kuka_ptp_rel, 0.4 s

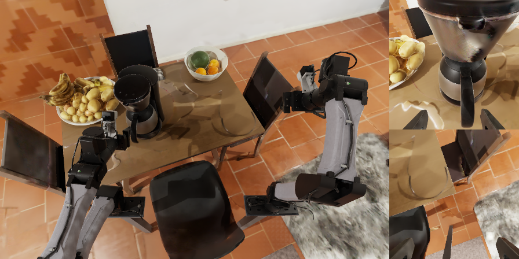R joints -14 75 99 -84 -7 -12, 273 -353 308, 49 1 -87, 0 -100 -1, 92. L joints -7 26 30 -28 1 0, 244 283 205, 90 -12 -42, -13 -99 0, 61. Camera -186 19 885, 53 -2 -85, -1 -100 2

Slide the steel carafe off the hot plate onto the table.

L: PTP_REL {A1 -7.35, A2 -8.05, A3 -8.98, A4 6.80, A5 -6.64, A6 -1.05}
L: GRIP(51.9)
